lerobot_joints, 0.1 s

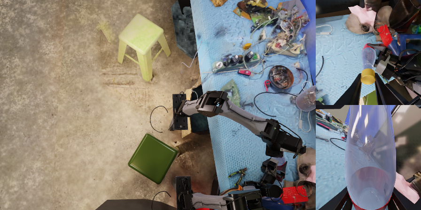R joints 6 126 54 65 -45 -40, 484 -53 89, 63 78 -9, 68 -48 55, 60. L joints -29 105 101 -50 4 -14, 416 -10 208, 47 -33 -82, -32 -93 19, 30. Camera -133 -22 1290, 1 22 -97, 100 -2 0
{"right_j1.pos": 6.4, "right_j2.pos": 126.3, "right_j3.pos": 54.3, "right_j4.pos": 64.9, "right_j5.pos": -44.8, "right_j6.pos": -39.8, "right_grip.pos": 66, "left_j1.pos": -28.8, "left_j2.pos": 105.4, "left_j3.pos": 100.7, "left_j4.pos": -49.9, "left_j5.pos": 4.3, "left_j6.pos": -14.5, "left_grip.pos": 32}

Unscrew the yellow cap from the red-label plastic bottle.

{"right_j1.pos": 6.6, "right_j2.pos": 126.4, "right_j3.pos": 54.4, "right_j4.pos": 65.5, "right_j5.pos": -45.1, "right_j6.pos": -39.8, "right_grip.pos": 58, "left_j1.pos": -28.6, "left_j2.pos": 101.9, "left_j3.pos": 100.4, "left_j4.pos": -49.0, "left_j5.pos": 4.6, "left_j6.pos": -15.2, "left_grip.pos": 25}
